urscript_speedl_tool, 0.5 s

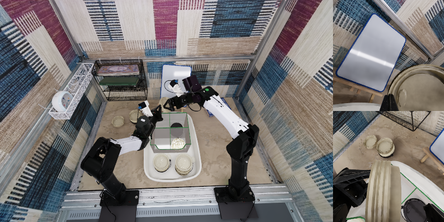R 12 593 552, -69 65 33, 64 32 70, 92. L -54 634 565, 39 -7 92, 70 -63 -34, 1. Camera 891, -2 77 64, 100 2 0

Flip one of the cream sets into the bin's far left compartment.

speedl(in_tool([0.000, 0.000, 0.001, -0.01, -0.01, 0.00]), a=5) # right
rq_move(1) # right
speedl(in_tool([-0.003, -0.002, 0.000, 0.01, -0.01, 0.01]), a=5) # left
rq_move(255) # left
